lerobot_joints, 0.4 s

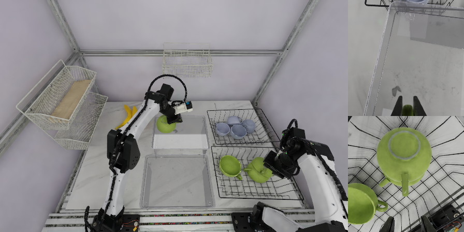R joints -20 65 59 -77 2 26, 178 -372 148, 11 -7 -99, -71 -70 -3, 33. L joints -24 130 128 -64 27 51, 450 13 164, 14 -57 -81, -99 -16 -6, 11. Camera -55 59 796, 64 -1 -76, -1 -100 1
{"right_j1.pos": -20.0, "right_j2.pos": 65.0, "right_j3.pos": 59.0, "right_j4.pos": -76.9, "right_j5.pos": 2.0, "right_j6.pos": 25.6, "right_grip.pos": 35, "left_j1.pos": -24.4, "left_j2.pos": 130.0, "left_j3.pos": 128.1, "left_j4.pos": -63.7, "left_j5.pos": 27.4, "left_j6.pos": 51.0, "left_grip.pos": 12}

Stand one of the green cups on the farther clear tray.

{"right_j1.pos": -20.0, "right_j2.pos": 65.0, "right_j3.pos": 59.0, "right_j4.pos": -76.9, "right_j5.pos": 1.9, "right_j6.pos": 25.3, "right_grip.pos": 36, "left_j1.pos": -24.4, "left_j2.pos": 129.2, "left_j3.pos": 127.3, "left_j4.pos": -62.6, "left_j5.pos": 26.8, "left_j6.pos": 50.5, "left_grip.pos": 0}
